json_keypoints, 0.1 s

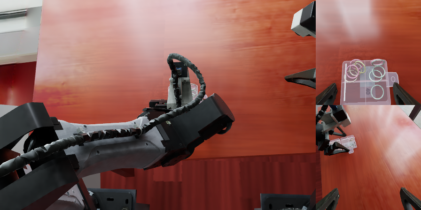R 280 -182 147, 20 73 -65, 96 -26 -1, 93. L 229 31 18, 63 1 -77, 1 -100 -1, 85. Camera 3 -15 724, 30 14 -94, 4 -99 -13
{"right": {"points": [256.1, -270.4, 224.7, 225.1, -167.3, 147.2, 333.9, -197.2, 146.2]}, "left": {"points": [153.0, 29.5, 110.7, 229.7, -21.6, 17.5, 228.5, 83.5, 18.2]}}

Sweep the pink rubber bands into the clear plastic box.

{"right": {"points": [256.1, -270.3, 224.8, 225.0, -167.1, 147.4, 334.1, -197.0, 146.5]}, "left": {"points": [146.8, 30.1, 140.4, 223.3, -24.6, 46.7, 221.9, 88.6, 47.9]}}
